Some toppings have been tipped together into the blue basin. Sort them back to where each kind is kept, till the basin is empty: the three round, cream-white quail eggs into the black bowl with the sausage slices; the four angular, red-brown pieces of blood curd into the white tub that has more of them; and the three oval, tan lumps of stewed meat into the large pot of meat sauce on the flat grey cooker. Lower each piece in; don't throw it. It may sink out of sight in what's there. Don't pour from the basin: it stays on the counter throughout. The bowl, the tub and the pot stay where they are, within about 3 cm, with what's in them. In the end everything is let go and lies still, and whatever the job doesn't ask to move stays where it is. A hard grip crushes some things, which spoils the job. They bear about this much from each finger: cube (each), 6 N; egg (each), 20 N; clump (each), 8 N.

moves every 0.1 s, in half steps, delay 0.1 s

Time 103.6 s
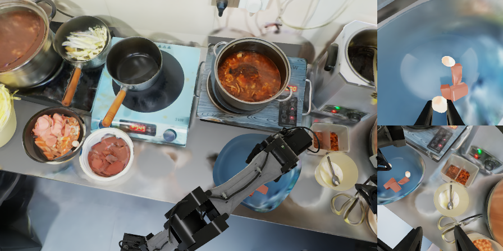C571 R610693279475583551592503540044 L556729295507599510581500442019

L397442511502488498500
L392448508502488498500
L422464503500492498500
L424478499498494500500
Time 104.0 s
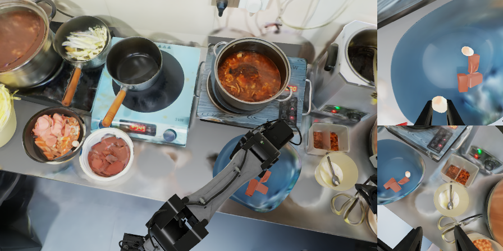C571 R610693279475583551592503540044 L542721297508599512584500446019

L420486499498492500500
L404486501500490498500
L424480501502492496500
L428476502501494494500
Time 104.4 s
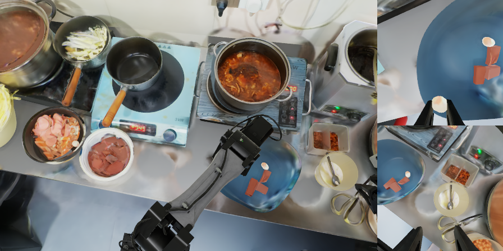C571 R610693279475583551592503540044 L530720298506599512587501450019

L426480503501494494500
L410486500500492496500
L430486498500494496500
L433484496499496494500
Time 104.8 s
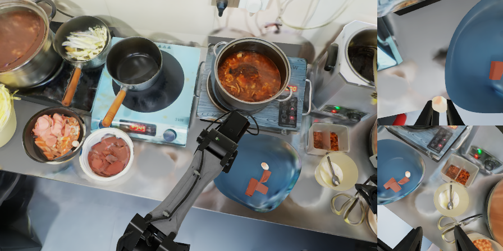C571 R610693279475583551592503540044 L518718300505599514589502454019

L429486494499496494500
L411488494499492494500
L433488492499494494500
L437488492499496492500
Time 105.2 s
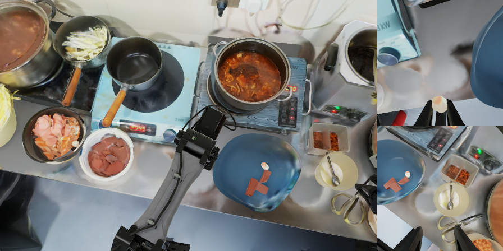C571 R610693279475583551592503540044 L505716301504599516591504459019

L435490492497496492500
L419490491497494492500
L439488489497496492500
L443488489499498490500
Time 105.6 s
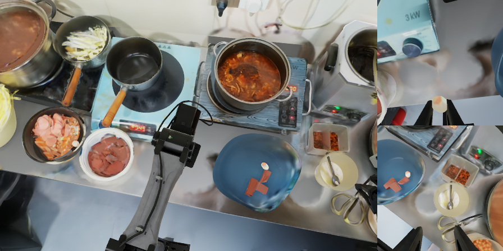C571 R610693279475583551592503540044 L493715303502598517593504464019

L439490489499498490500
L425488493499496490500
L445490491499498490500
L449488495499500490500
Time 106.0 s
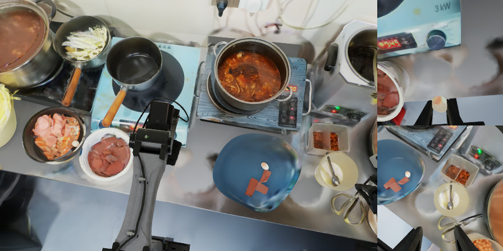C571 R610693279475583551592503540044 L480714304501598517595505468019

L446486501501500488500
L428482506503496488500
L449480509505498490500
L451482516505500490500
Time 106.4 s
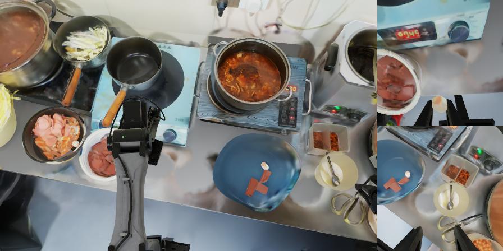C571 R610693279475583551592503540044 L468713303501598517596504472019

L448488521503500488500
L430488526503496488500
L448490521503496490500
L452488522503498490500
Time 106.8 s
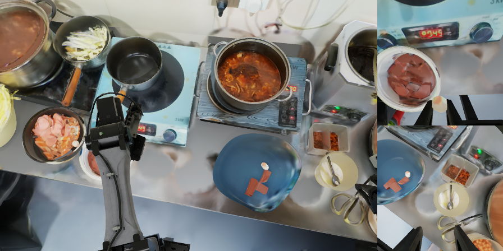C571 R610693279475583551592503540044 L457711306500598519597504475019

L448488525503498488500
L432486530505494488500
L448492523503496488500
L452492522503498488500
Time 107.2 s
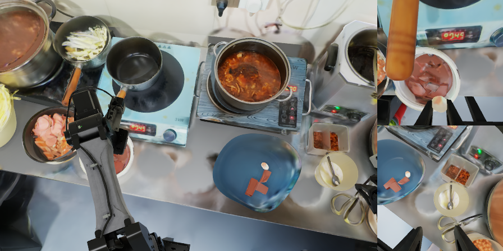C571 R610693279475583551592503540044 L445710310500598519598505479019

L448490525505498488500
L430488530505494488500
L448492521505494490500
L450492523505496488500
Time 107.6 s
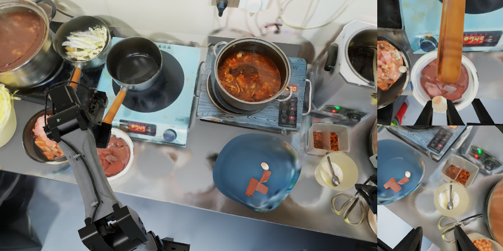C571 R610693279475583551592503540044 L434709314499598520598505482019

L448492523505496488500
L430490530505492488500
L448496521505494488500
L451498518503494488500
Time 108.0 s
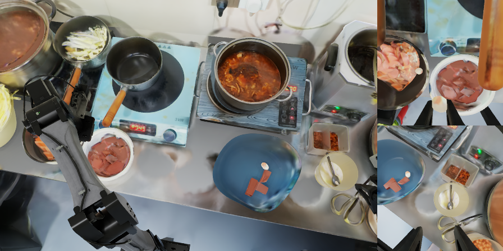C571 R610693279475583551592503540044 L423707318498598521599505485019

L447496519503494486500
L430494528505492488500
L447502519505492488500
L453516512503494486500
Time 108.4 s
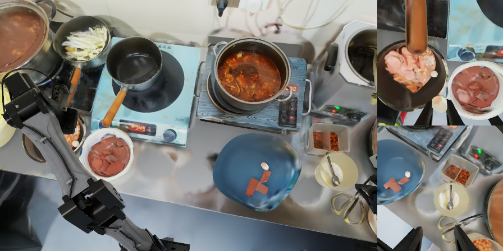C571 R610693279475583551592503540044 L412705322496597523599506489019

L451522514503494484500
L434526526505492486500
L449526517505492486500
L468550507501496484500
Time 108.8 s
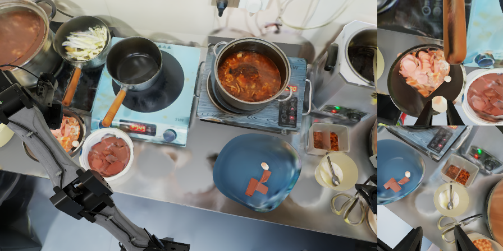C571 R610693279475583551592503540044 L401708326496597524600506493019

L482564504501500484500
L475580510503500488500
L477574510505500488500
L477582516509498491500
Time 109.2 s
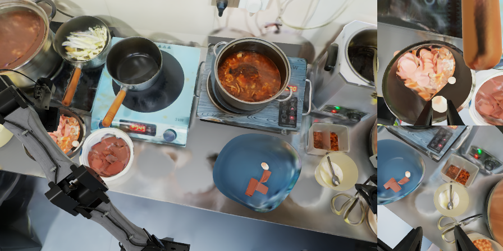C571 R610693279475583551592503540044 L398715325499598519600502493019

L480580520511498493500
L486578519514498495500
L482552522518498498500
L482524524520498500500
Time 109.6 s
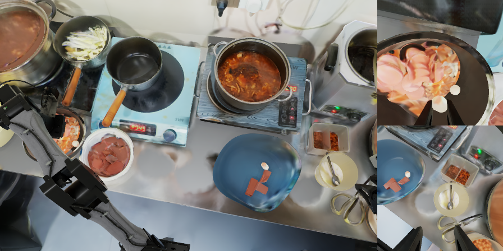C571 R610693279475583551592503540044 L398731324503599515600498494019

L482508524520498502500
L484506522520498502500
L489512515516498499500
L491506513516498499500
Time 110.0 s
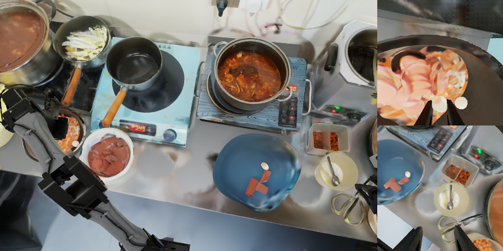C571 R610693279475583551592503540044 L397737325502599516600499493019

L489498515516498499500
L493500513516498499500
L493502511516498499500
L495504510514498497500
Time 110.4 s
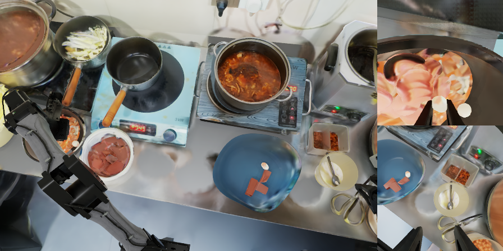C571 R610693279475583551592503540044 L397740326502599517600500493019

L493494513516498499500
L491486515516498499500
L493486511516498497500
L495482510514498497500
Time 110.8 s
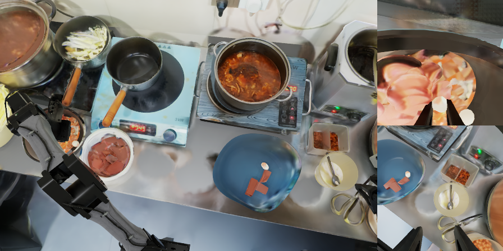C571 R610693279475583551592503540044 L396742326501598517600500493019

L495482510514498497500
L495482509514498497500
L495484507512498497500
L496484504510500499500
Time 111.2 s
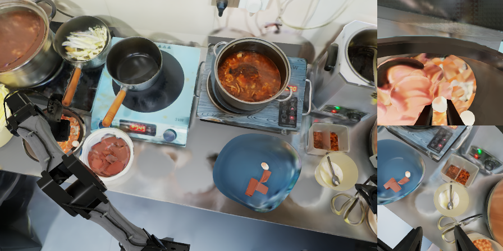C571 R610693279475583551592503540044 L396742326502598520600499494019

L499484506506500499500
L503488506
L500492504
L500496502
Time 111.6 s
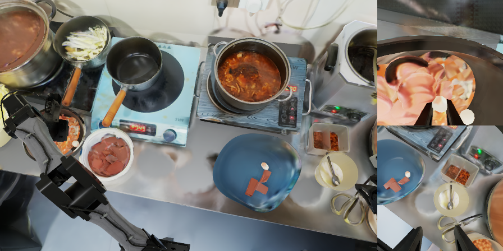C571 R610693279475583551592503540044 L396741327503597523600498494019

L500496502
L500496502
L500496502
L500496502
L498496502
L498496500
L498496500
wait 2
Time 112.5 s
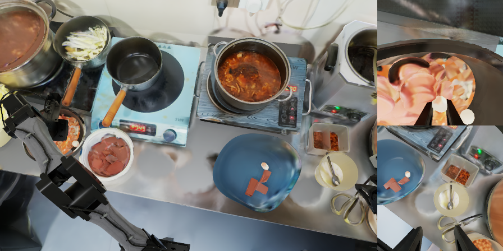C571 R610693279475583551592503540044 L396740327503597523600498494019

hold
hold
hold
L500500500500500502514
L500500500500500502512
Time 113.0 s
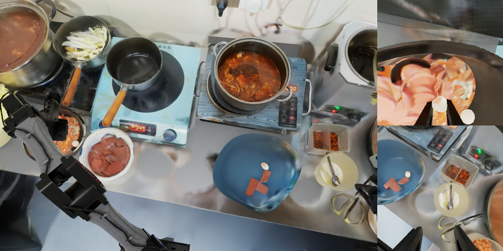C571 R610693279475583551592503540044 L395740327503597524600499494021

L500502498500500500506
L502504496
L502506496
L504506498
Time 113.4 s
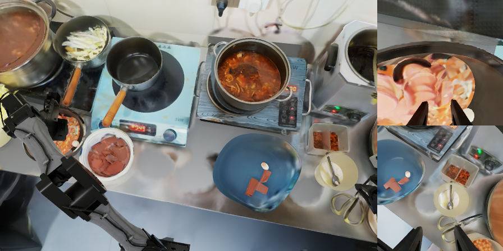C571 R610693279475583551592503540044 L395739327502597524600499494031

L502468498
L502428498
L504386498
L511368491
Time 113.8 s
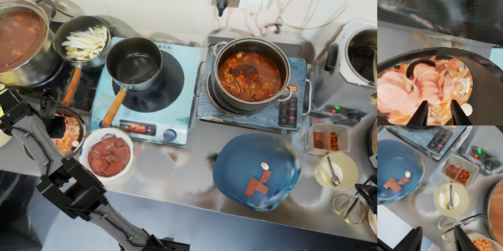C571 R610693279475583551592503540044 L394732329500596527600502494031

L543384468489500491500
L570412452485500485500
L595476435476500480500
L605492436480500482500
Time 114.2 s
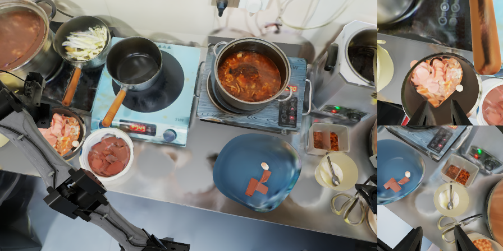C571 R610693279475583551592503540044 L396708328496595531600506494031

L605488444487498489500
L569486468496496496500
L556500475498494500500
L554518477498494500500
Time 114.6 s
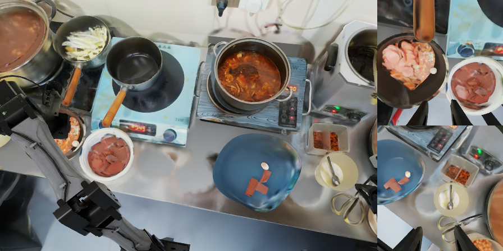C571 R610693279475583551592503540044 L412704318503597525600499492031

L568528472496494498500
L547516486
L545508488503494506500
L547514484503494506500
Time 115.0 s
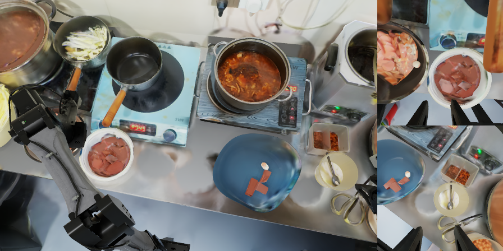C571 R610693279475583551592503540044 L423706312505597523600497491031

L564522472498494504500
L547514484500494504500
L545512486500494504500
L549518482500494504500
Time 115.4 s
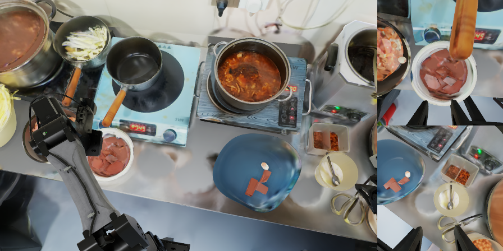C571 R610693279475583551592503540044 L433706307504597524600498491031

L564524470
L546518480498494502500
L545514482500496502505
L548518480498498502505
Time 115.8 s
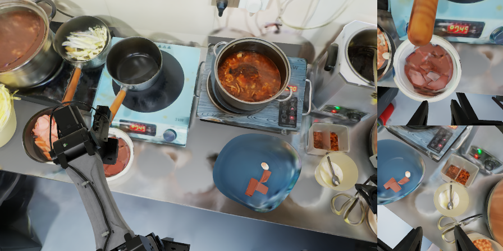C571 R610693279475583551592503540044 L444707302504597525599499489031

L566526470496502502500
L548518480
L547516482498500502500
L553518481498498502500
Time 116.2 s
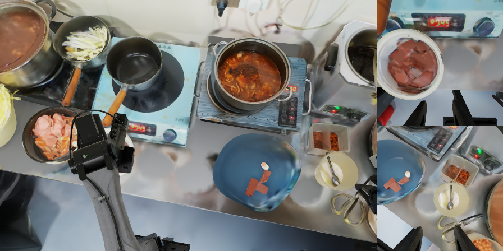C571 R610693279475583551592503540044 L454708298505597525599499485035

L568524474496502502500
L551518481
L549518486498496502500
L553522487496496502500
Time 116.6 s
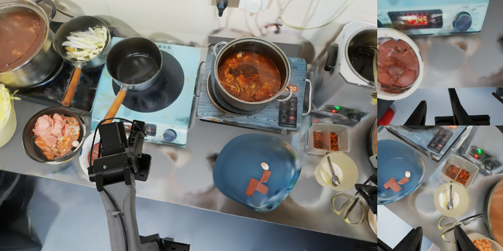C571 R610693279475583551592503540044 L465709293507596526598499479035

L571526484494500503500
L549520492
L548518498498494502500
L554520499498492504500
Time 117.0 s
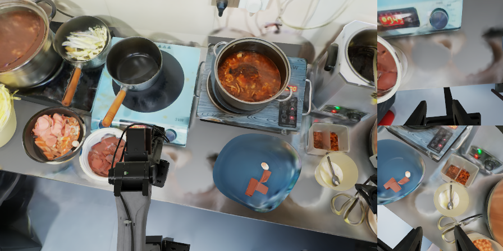C571 R610693279475583551592503540044 L477710290509597524596498474035

L574522499498498504500
L553518503500494504500
L549518510500490504500
L555520513500492504500
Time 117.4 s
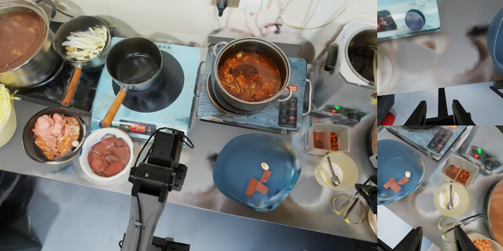C571 R610693279475583551592503540044 L488712288510597523595498469035

L575522513500496504500
L554522517498494504500
L554524521499492506500
L562520524503492506500
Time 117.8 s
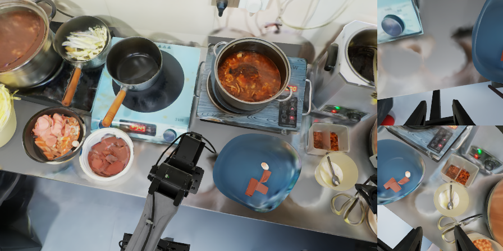C571 R610693279475583551592503540044 L499713287511597522594497465035

L585518525505498506500
L565512528506496503500
L565508532506494501500
L571508532506494503500
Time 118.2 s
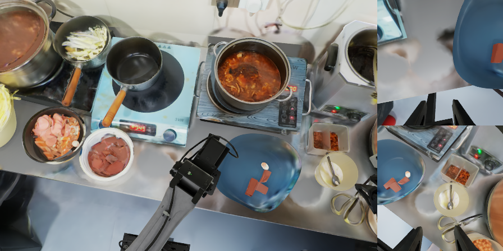C571 R610693279475583551592503540044 L509715286511597520592498461035

L589510530506498503500
L569512528506496503500
L567514528506496503500
L575514527506496503500
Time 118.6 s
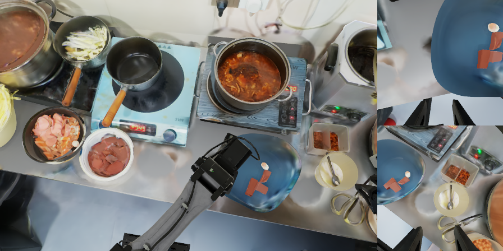C571 R610693279475583551592503540044 L521716287512597520591498458035

L593516526506500503500
L573516526506498501500
L570518524506498501505
L576520523506498503505
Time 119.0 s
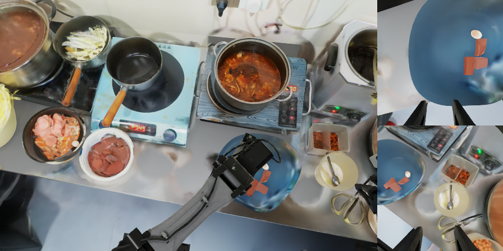C571 R610693279475583551592503540044 L532717287513597520589498455036

L595522524506502503500
L574524521506500503500
L570532520506498503500
L572538520506500503500
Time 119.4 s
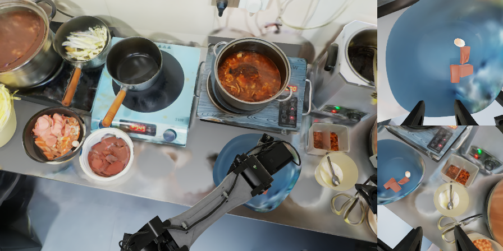C571 R610693279475583551592503540044 L543718288514597520587498451039

L584542519506502503500
L574542517506500503500
L558542517506496503500
L548542516506494503500
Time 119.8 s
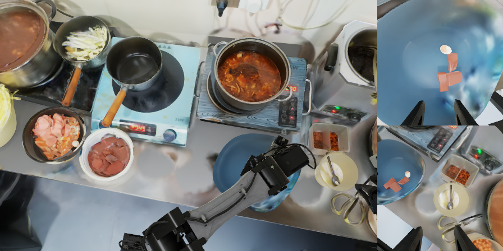C571 R610693279475583551592503540044 L553722288514597519585498447039

L542544516506494503500
L539546515506494503500
L533542515506494503500
L531538515506494503500
